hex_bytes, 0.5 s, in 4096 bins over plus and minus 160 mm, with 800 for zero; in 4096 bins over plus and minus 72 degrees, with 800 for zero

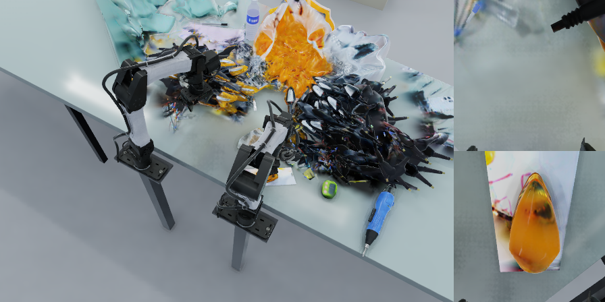R 144 1068 603, -12 99 -1, 7 -1 -100, 77. L -107 1022 853, 0 100 0, 79 0 61, 66. Camera 1157, 1 85 53, 100 -1 0

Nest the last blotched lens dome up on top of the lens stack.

78881573A7FA86E80927080080080080080080046C
